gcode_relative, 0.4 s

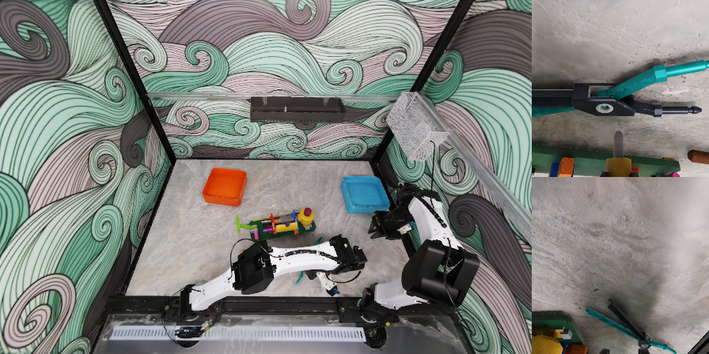R 226 -343 137, 1 28 -96, -99 -11 -4, 18. L 146 -97 78, 35 26 -90, -58 82 2, 13. Camera -135 54 887, 65 0 -76, 1 -100 1

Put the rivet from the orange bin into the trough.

T1 G91 G1 X0.0 Y0.0 Z0.0 A0.0 B0.0 C0.0 S16.9
T2 G91 G1 X-0.8 Y-4.0 Z-8.8 A0.6 B0.1 C-0.5 S0.0
